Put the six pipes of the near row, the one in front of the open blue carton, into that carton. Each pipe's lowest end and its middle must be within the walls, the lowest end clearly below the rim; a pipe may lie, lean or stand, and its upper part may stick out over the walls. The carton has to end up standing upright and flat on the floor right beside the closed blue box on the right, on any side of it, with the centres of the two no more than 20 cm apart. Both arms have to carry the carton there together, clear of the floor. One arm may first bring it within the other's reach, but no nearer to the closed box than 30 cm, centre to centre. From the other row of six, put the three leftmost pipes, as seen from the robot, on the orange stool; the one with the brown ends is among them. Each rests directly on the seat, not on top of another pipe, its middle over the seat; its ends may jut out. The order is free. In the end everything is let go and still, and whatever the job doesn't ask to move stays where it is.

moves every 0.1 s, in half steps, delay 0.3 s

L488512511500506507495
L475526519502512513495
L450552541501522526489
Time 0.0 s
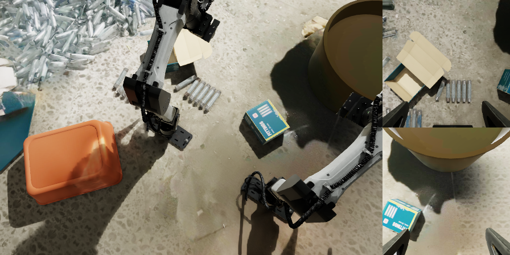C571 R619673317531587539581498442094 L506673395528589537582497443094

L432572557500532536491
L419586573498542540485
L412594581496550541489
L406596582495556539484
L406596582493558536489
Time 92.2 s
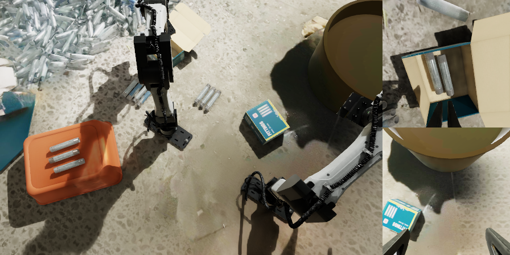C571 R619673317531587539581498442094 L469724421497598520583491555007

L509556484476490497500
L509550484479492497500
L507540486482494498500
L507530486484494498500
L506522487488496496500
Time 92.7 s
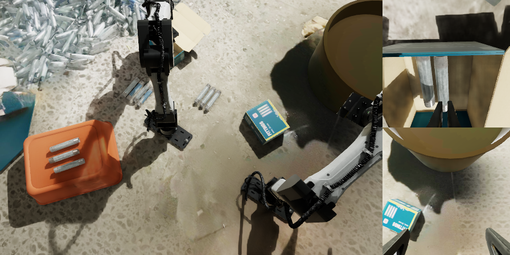C571 R619673317531587539581498442094 L471737421498600505574498567007

L506520487489496498500
L506520484489496498500
L509520484488496496500
L508520483489496498500
L509520484489496498500
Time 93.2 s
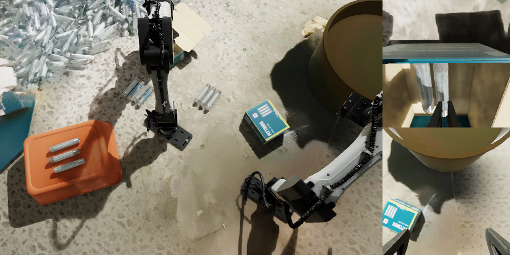C571 R619673317531587539581498442094 L471738421498600503574499568007

L509520484488496496500
L506520484488496496500
L506520484489496498500
L509520484489496498500
L509522484488496496500
L508522483488496496500
L508520483489496498500
L509520484489496498500
L509522484486496497500
L508522483489496498500
L508520483489496498500
L507522481486496497500
L507522481486496497500
L507522481486496497500
L508522483486496497500
L508522483486496497500
L508518483489498498500
L506514484492498498500
L506512484492498498500
L506512484492498498500
L506492487499498498500
L506470487506498498500
L507428488522496497500
L507388488538496499500
L484388465539516505500
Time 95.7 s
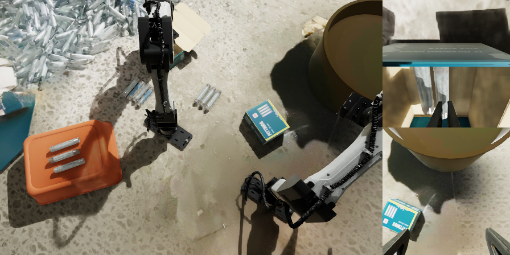C571 R619673317531587539581498442094 L471739421498600502573500568007

L462410443535536513500
L436462422518560524507
L419494415506578534507
L417508419501592545508
L418508420500600550505
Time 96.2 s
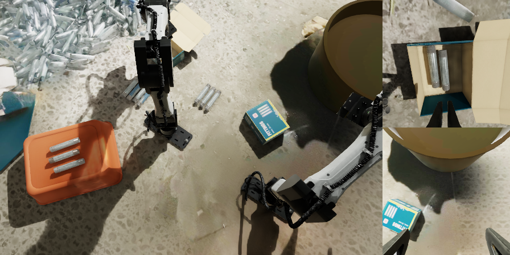C571 R619673317531587539581498442094 L468719416496597525578487561009

L417502423499606556506
L413498424496608563500
L414500425488606565506
L414504425482602567505
L419534429467594551506
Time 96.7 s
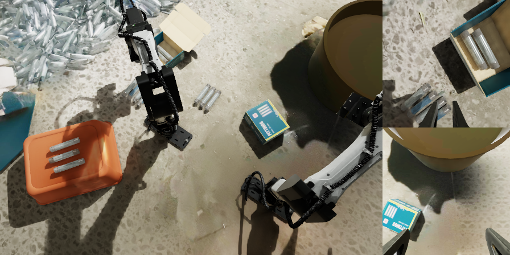C571 R619673317531587539581498442094 L448718395485594530599512511021

L422564430452586532500
L447592453448566506500
L472608473450548486500
L492592488464532483500
L498564497478520486500
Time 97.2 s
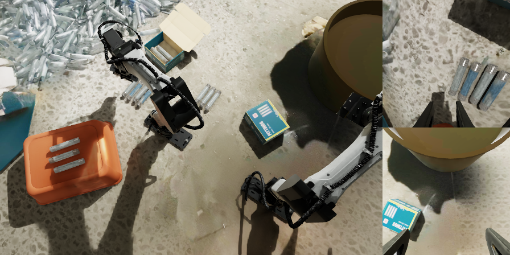C571 R619673317531587539581498442094 L433722380476594524588532465028

L497530502492512496500
L498516501496506498500
L497508502
L498506501
L498506501
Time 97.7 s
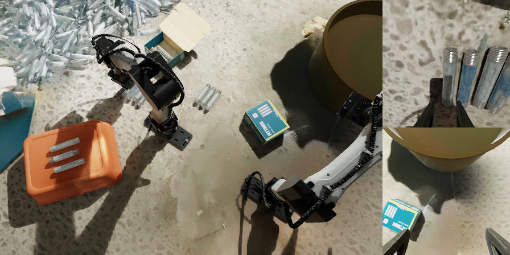C571 R619673317531587539581498442094 L432736377489599507583513446028

L498506501
L498506501
L498506501
L498506501
L497506499
L499506498
L498506501
L500506500
L500506500
L499506498
L499506498
L499506498
L499506498
L499506498
L500506500
L502504499
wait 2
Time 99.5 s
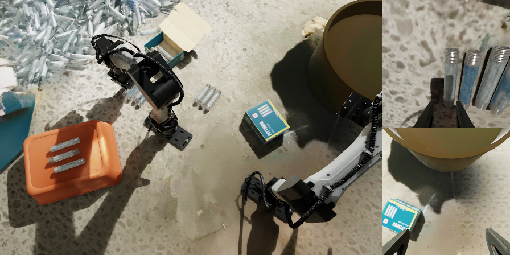C571 R619673317531587539581498442094 L431737377488599507583514445028

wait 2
L503514501495500496500
L503524501489500491500
L503530501488500489500
L499526503489500491500
L496520508490500492500
L494518509493500493500
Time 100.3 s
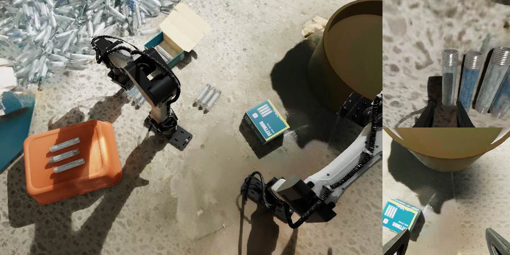C571 R619673317531587539581498442094 L432740377492600503583509445028

L493518507493500493500
L496516505493498493500
L497512507494500494500
L498508504495500496500
L499504503
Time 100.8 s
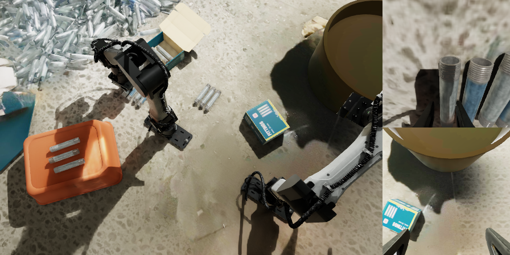C571 R619673317531587539581498442094 L431745377498600497583500444028

hold
L503504501
L503504501
L503504501
hold
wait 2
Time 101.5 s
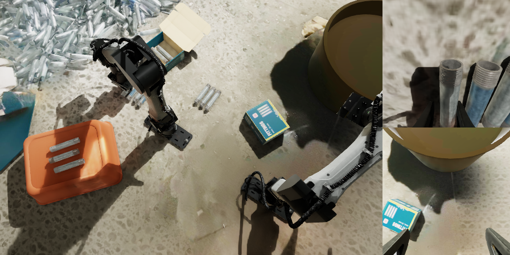C571 R619673317531587539581498442094 L431746378500600495583497444029

L502504499499498498480
L500504500499498498480
L503504498499498498489
L503504498499500498489
L503504498499500498489
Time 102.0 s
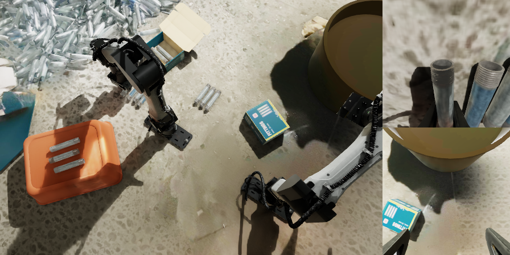C571 R619673317531587539581498442094 L430746378499600495583498445020

L498480501506500506490
L493454504514500514490
L484412513528500527490
L478374522539500537490
L505368540544480530490
L535380556544462516490
L572422572536440493490
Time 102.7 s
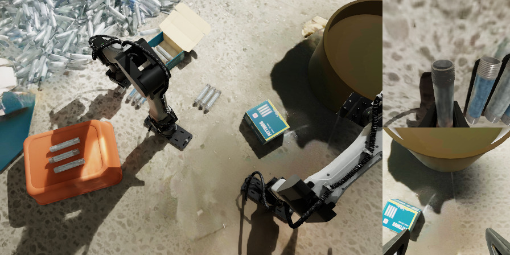C571 R619673317531587539581498442094 L428740380492600503583509445020

L595454578531422474490
L603478575523406463490
L602486574520394458490
L600490575514388457490
L602488576513384458490
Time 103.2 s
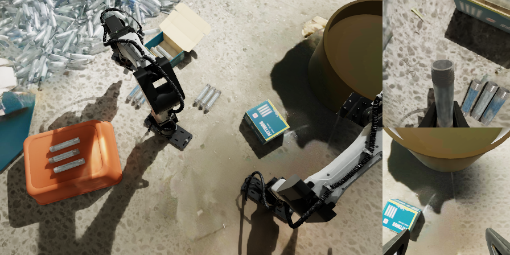C571 R619673317531587539581498442094 L438723394483596522592524468020

L601486579510382462490
L603488578509382463490
L592508569499392467490
L581528559491400472490
L550554532481428482490
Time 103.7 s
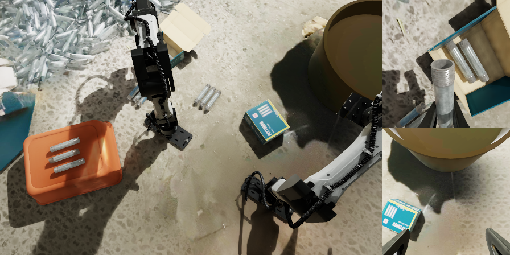C571 R619673317531587539581498442094 L460724410493598520597502525020

L528566510474452491490
L511556495478472496490
L507540496482484498490
L505524497489490498490
L506518498490494499490
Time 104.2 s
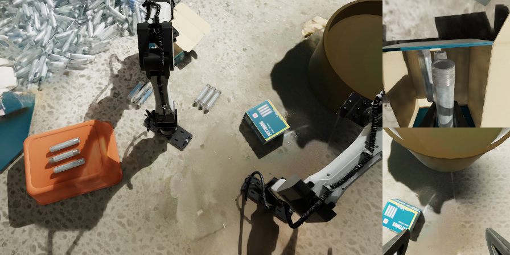C571 R619673317531587539581498442094 L471735420497600507576498565020

L505508497494496499490
L505506497494496499490
L505504497
L505504497
L505504497
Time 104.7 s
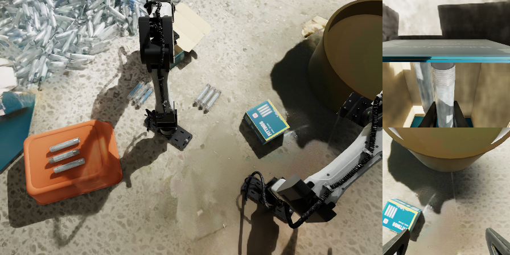C571 R619673317531587539581498442094 L471740420497600499573503568020

L505504497
L505504497
L504504495
L504504495
L505504497
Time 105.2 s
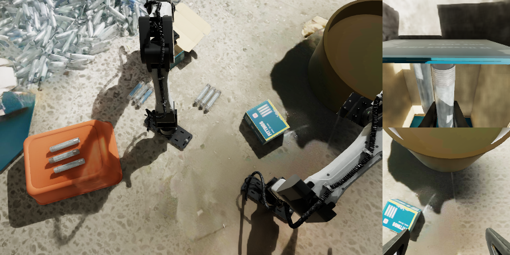C571 R619673317531587539581498442094 L471740420497600499573503568020

L505504497499500498514
L505504497499500498510
L505502497499500498507
L503498498
L503496498
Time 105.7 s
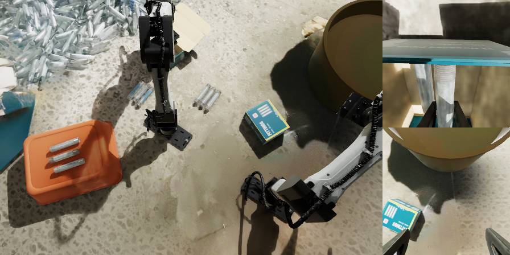C571 R619673317531587539581498442094 L471741420497600498572503569027

L503496498
L503476498507502500500
L503454501514502500500
L503410501533500499500
L502368503549500501500
L483366478552520506500
L464386457545542513500
L440440425527566525500
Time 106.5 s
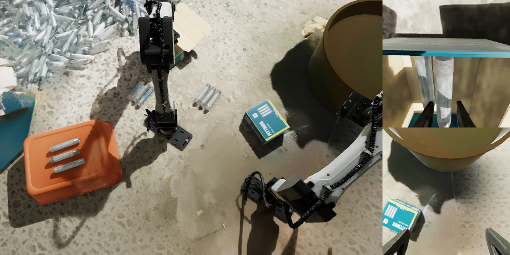C571 R619673317531587539581498442094 L471736420497600503572500569030

L423474414515582533500
L419488412510594544500
L420486416510602551500
L422482420510608558500
L419480422508610567500
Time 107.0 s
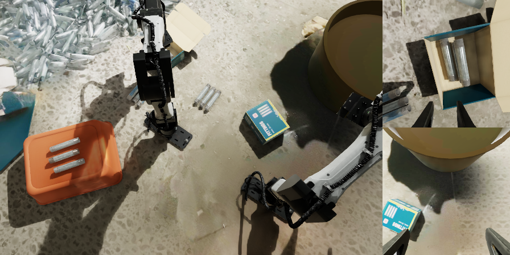C571 R619673317531587539581498442094 L463721407494597524588494547030

L418484420501608574500
L418486420496606580500
L420516424477596563500
L424544426460586548500
L449574452451566516500
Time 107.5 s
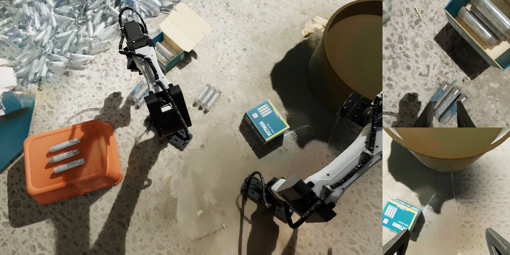C571 R619673317531587539581498442094 L449720387481593533597522493030

L472592473450550493500
L486576493462534487500
L487550499479520490500
L484510506496512501500
L484494508503508505500
